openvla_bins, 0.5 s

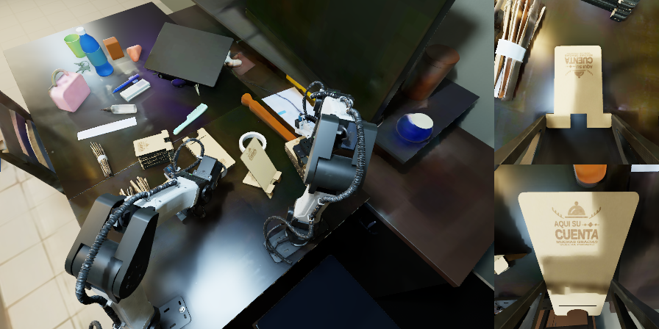R 215 -19 837, -1 54 84, 89 -38 25, 89. L -189 108 820, -38 17 91, 68 -62 40, 88. Camera 767, 1 -53 -85

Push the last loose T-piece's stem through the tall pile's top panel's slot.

121 96 90 129 125 142 211 129 102 87 132 135 120 210
